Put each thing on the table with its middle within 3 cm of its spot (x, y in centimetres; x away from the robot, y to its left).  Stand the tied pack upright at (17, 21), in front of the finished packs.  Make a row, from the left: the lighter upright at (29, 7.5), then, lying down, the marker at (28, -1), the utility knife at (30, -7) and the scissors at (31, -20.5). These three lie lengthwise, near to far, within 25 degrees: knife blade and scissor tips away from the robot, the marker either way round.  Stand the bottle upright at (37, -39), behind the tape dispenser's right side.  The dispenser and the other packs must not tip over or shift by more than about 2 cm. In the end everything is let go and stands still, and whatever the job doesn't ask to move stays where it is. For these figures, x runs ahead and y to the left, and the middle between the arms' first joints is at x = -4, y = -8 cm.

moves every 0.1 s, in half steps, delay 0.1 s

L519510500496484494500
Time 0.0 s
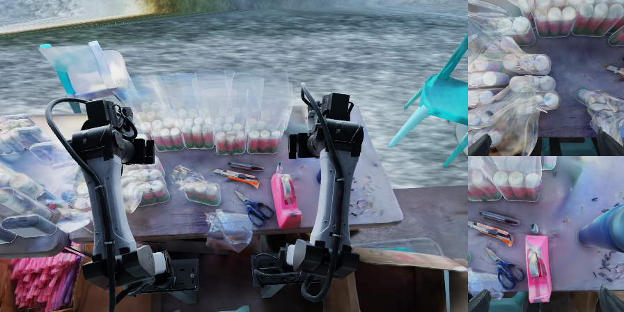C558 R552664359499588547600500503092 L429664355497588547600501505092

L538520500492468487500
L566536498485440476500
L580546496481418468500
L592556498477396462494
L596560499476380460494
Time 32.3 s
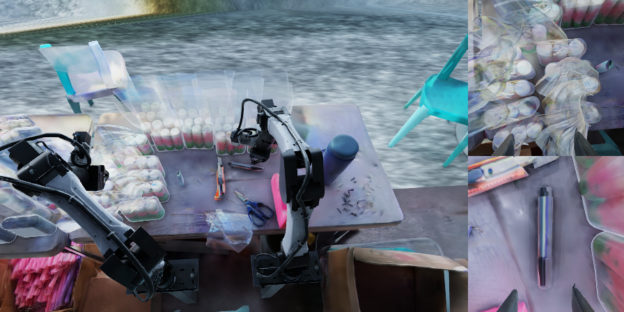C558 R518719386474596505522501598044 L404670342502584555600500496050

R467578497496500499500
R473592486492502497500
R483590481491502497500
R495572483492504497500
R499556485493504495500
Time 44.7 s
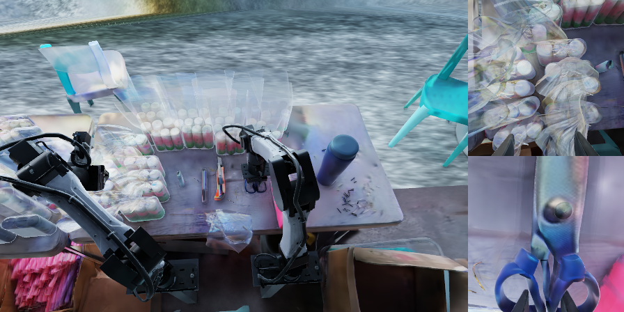C558 R519734364502599486599499512025 L404670342502584555600500496050

R499522496497512501490
R500508500497510501490
R499500502499508502490
R499498504500506500490
hold
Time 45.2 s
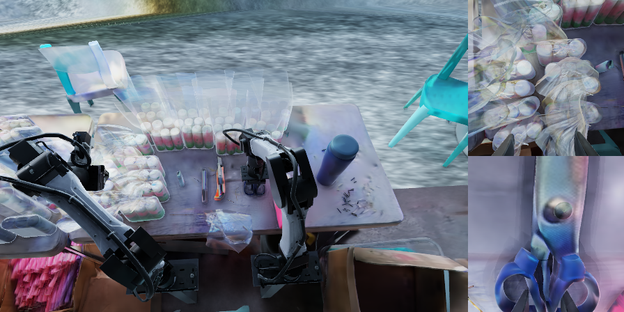C558 R519737363502599485600499508025 L404670342502584555600500496050

hold
R499498504
R501498504
R501498504
R501498504
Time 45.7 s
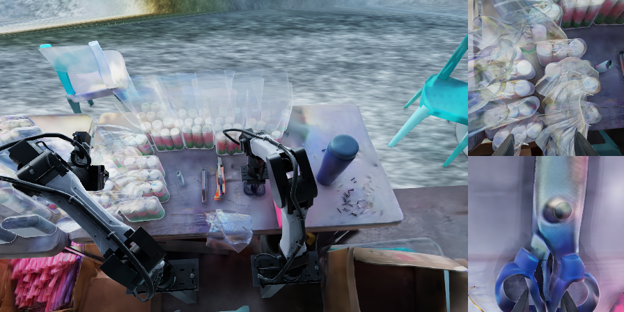C558 R519737363501599484600500506025 L404670342502584555600500496050

R498498506
R498498506
R499498504
hold
hold
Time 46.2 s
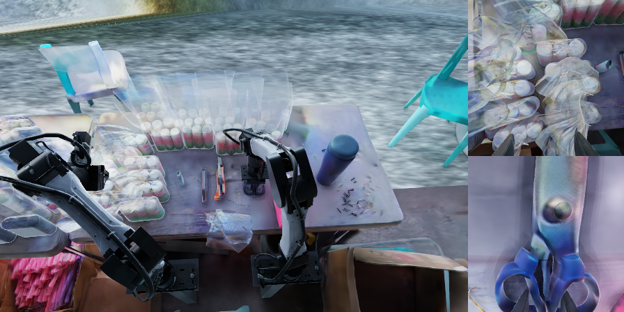C558 R518737364501599484600500506025 L404670342502584555600500496050

R501498503502500501514
R501498503502500501514
R500498500500500500512
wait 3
R497464509506500502500
R497430516509500503500
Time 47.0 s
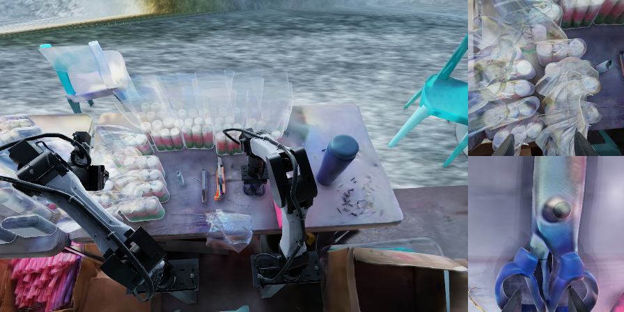C558 R518737364501599484600500506038 L404670342502584555600500496050

R497390514509500503500
R497360509511500504500
R509342510518502504500
R523338508520506503500
R559354506525514500510
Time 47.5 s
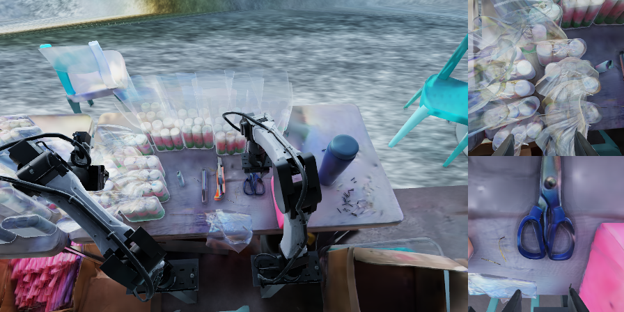C558 R519715365501599485600500505038 L404670342502584555600500496050

R588370509531518496510
R618390507535524491514
R631402507537524490510
R638408504538524488514
R638408504539524486510
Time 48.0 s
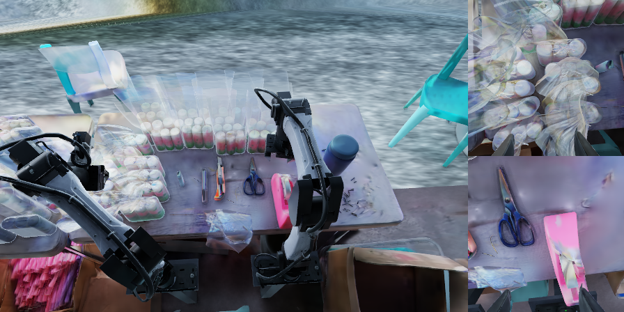C558 R543691368502600507598500483061 L404670342502584555600500496050

R635408500539522486514
R633408502539522484510
R633416502535522485514
R630424503530522487510
R618454501525518490512
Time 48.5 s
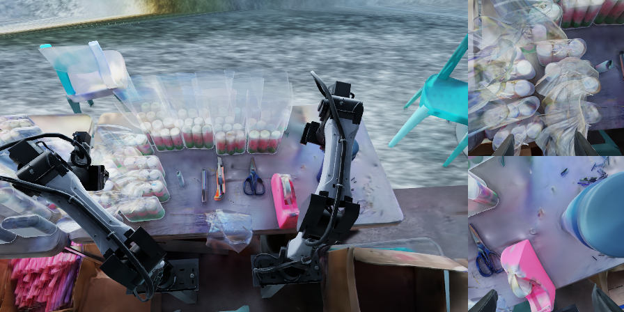C558 R573674369514595529591499460084 L404670342502584555600500496050

R604486504522516493508
R558530503510506497500
R520564498
R490556492494494506500
R486522487497494503500
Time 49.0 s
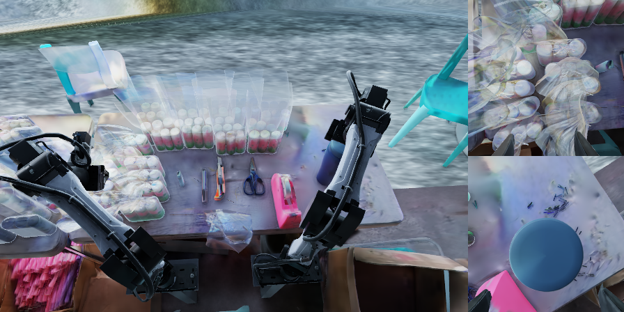C558 R588677372521591536587499451091 L404670342502584555600500496050

R489498490
R489498490
R489498490
R489498490
R492496493
R495498496
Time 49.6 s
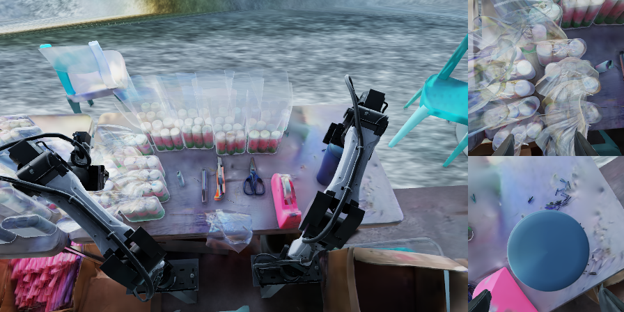C558 R587679371520591535588500452091 L404670342502584555600500496050

hold
hold
hold
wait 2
R504518501
R506534502
